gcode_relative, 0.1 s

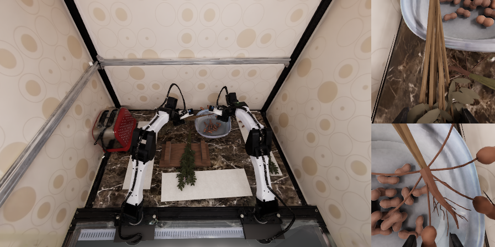R 598 -173 100, 47 31 -82, 88 -28 39, 34. L 560 76 112, 44 -47 -76, -90 -23 -38, 51. Camera -127 67 896, 64 -1 -77, -1 -100 0

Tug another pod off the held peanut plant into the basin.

T1 G91 G1 X0.0 Y-0.1 Z0.4 A0.0 B0.0 C0.0 S34.5
T2 G91 G1 X0.0 Y0.0 Z0.0 A0.0 B0.0 C0.0 S12.3
